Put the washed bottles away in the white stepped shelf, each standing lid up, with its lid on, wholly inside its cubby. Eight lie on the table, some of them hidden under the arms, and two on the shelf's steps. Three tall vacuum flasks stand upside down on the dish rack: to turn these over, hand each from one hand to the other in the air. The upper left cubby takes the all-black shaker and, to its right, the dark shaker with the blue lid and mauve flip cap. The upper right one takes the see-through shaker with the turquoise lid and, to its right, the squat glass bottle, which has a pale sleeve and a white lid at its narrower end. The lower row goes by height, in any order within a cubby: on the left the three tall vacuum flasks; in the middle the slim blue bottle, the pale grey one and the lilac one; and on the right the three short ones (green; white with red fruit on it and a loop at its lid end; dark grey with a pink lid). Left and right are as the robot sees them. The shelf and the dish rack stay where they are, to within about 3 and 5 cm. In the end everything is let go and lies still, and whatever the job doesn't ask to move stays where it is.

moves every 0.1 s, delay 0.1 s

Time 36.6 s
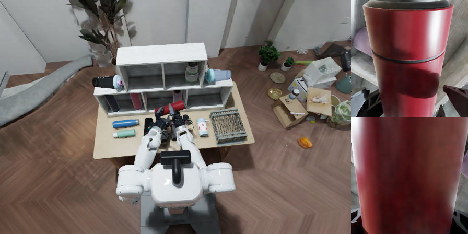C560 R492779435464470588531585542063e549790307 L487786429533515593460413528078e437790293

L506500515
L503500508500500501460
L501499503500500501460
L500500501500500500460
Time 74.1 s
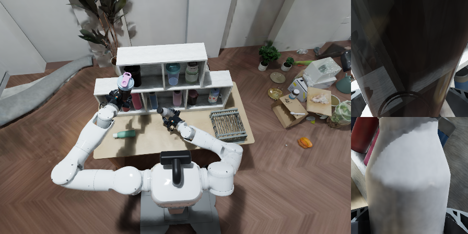C560 R483803438445515582573460556064e578770339 L429745436523534591592522469071e379721305

R502484514493523525490 L558501499496497487490e507511529
R502483514494522523490 L551500499496498489490e508513528
R502483514495521522490 L544501499496498490490
R502486511496516518490 L537499500497499492490
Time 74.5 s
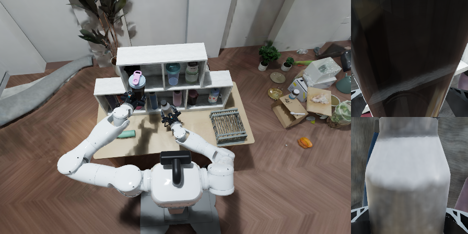C560 R484798444469510594594491532064e568777336 L448746436524536590596505472071e382723316

R500490508497511513490 L533498500498499493490
R502493505499506507490 L517498501499499496490
R500495502500502503490 L507498500
R501497502 L499498501
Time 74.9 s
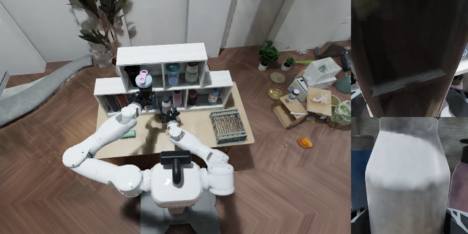C560 R484797445475511596597500525064e563779335 L455746436525536590596500473071e383724321

R501496502 L500498501
R501496502 L500498501
R501496501 L499498501
R500496501 L499498501
R500497501 L499498500
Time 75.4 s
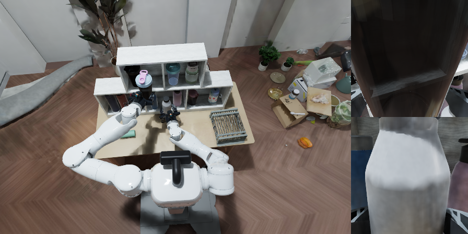C560 R484796445475510596597500525064e562779335 L455746437525536590596500473071e383724321

R501498501
hold
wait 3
R498500507 L504500509
R497501514 L507501519
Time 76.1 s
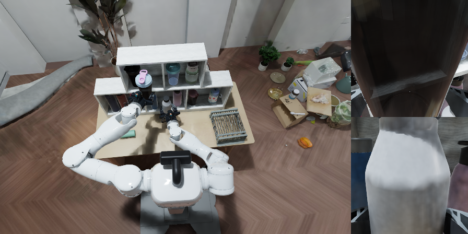C560 R484796447475510596597500525064e561778337 L455745438525536590596500473071e385724324

R494501526500501500490 L511502534500499500490
R492502535 L514503545500498500490
R491502539 L516504550
R492504539 L515504550
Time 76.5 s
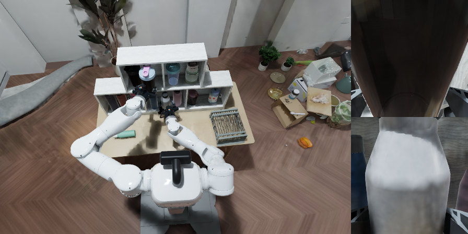C560 R480797461476510596597501524064e552774343 L461746457524535590597500474071e393726337

R495508528 L509505539
R496511518 L506506529e520509519
R498514509 L503509517e512510511
R499512503 L502512508
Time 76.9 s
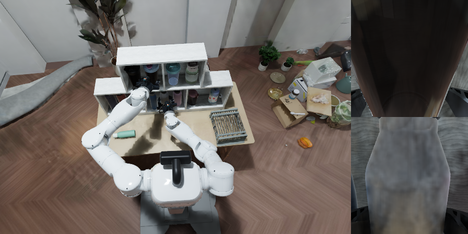C560 R479801468476510597597500524064e544771347 L463748467524535591597500475071e399727345

R499507500500501500516 L500508503499499500514
R499503500500501500516 L501505500499500500509
R498502500500500500514 L502503499499500500508
R500504499 L501504500
